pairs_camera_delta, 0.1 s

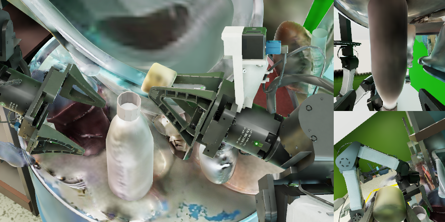R -5 -27 585, -91 -42 5, 24 -43 87, 37. L -122 21 750, 88 43 19, 26 -78 57, 91. Camera 784, 10 -58 -81

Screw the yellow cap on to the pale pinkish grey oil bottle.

R: rotation rx=+0.0 ry=+0.0 rz=-0.1 grip=-37 | L: position x=+1 y=+5 z=-2 rotation rx=-1.5 ry=-0.5 rz=-0.4 grip=+1
